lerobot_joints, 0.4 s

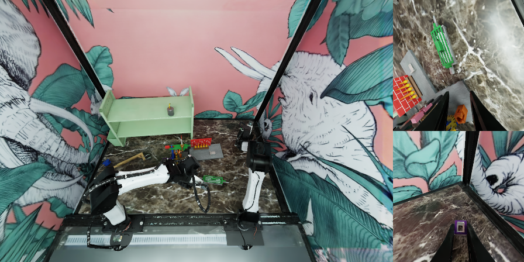R joints -9 131 76 30 19 10, 577 -448 51, 79 -45 -40, -50 -87 0, 19. L joints -61 98 69 -36 0 60, 195 -49 92, 19 -37 -91, -83 44 -35, 35. Camera -106 -46 891, 63 -2 -77, -1 -100 2
{"right_j1.pos": -8.8, "right_j2.pos": 130.6, "right_j3.pos": 76.0, "right_j4.pos": 29.8, "right_j5.pos": 18.6, "right_j6.pos": 10.1, "right_grip.pos": 21, "left_j1.pos": -61.0, "left_j2.pos": 98.3, "left_j3.pos": 69.3, "left_j4.pos": -36.0, "left_j5.pos": 0.0, "left_j6.pos": 60.1, "left_grip.pos": 38}

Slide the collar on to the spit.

{"right_j1.pos": -9.0, "right_j2.pos": 127.8, "right_j3.pos": 75.1, "right_j4.pos": 28.1, "right_j5.pos": 18.4, "right_j6.pos": 10.2, "right_grip.pos": 0, "left_j1.pos": -61.0, "left_j2.pos": 98.3, "left_j3.pos": 69.3, "left_j4.pos": -36.0, "left_j5.pos": 0.0, "left_j6.pos": 60.1, "left_grip.pos": 38}
